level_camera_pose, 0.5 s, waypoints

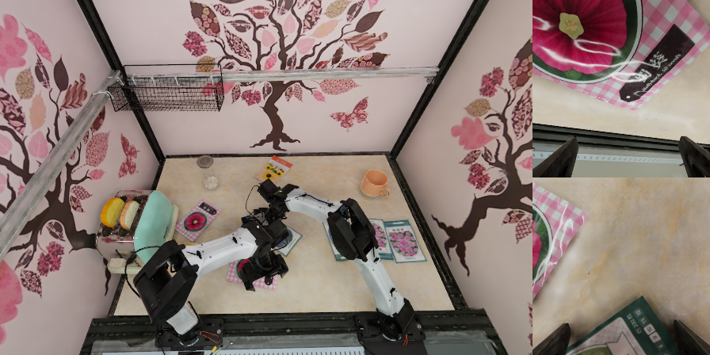R -32 874 445, -47 87 -18, -35 0 94, 93. L -4 826 249, 17 96 -22, 92 -7 39, 94. Camera 888, -1 77 64, 100 1 0
R492718361453587482465500594093 L499707312517596478592493539094

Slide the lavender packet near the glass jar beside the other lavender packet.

R506721369456590501506502600094 L501707312518596477591492540094
